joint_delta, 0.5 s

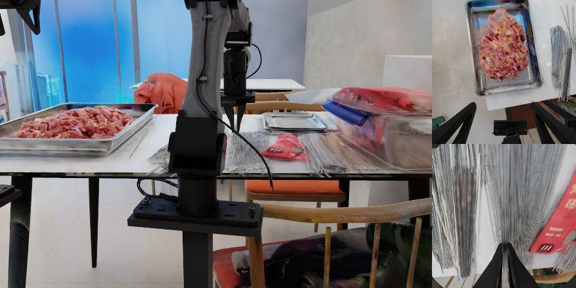R joints -2 114 89 -61 2 -5, 390 -243 60, 6 -2 -100, 5 -100 3, 9. L joints 12 77 100 -85 7 11, 278 268 305, 47 -2 -88, -2 -100 1, 92. Camera -524 -353 262, 95 17 -26, 18 -98 0

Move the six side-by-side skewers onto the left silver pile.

R558520526492504579491
